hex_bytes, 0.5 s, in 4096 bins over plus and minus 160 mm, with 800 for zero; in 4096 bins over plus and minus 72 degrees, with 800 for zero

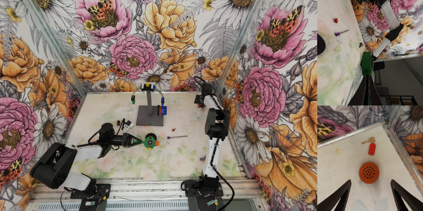R 345 819 718, 23 81 54, 92 0 -39, 85. L -109 732 350, 99 11 -3, 10 -96 -25, 7. Camera 887, 0 77 64, 100 0 0

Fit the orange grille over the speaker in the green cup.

7E77F294D77F81E7AE2E3800800800800800800FFF
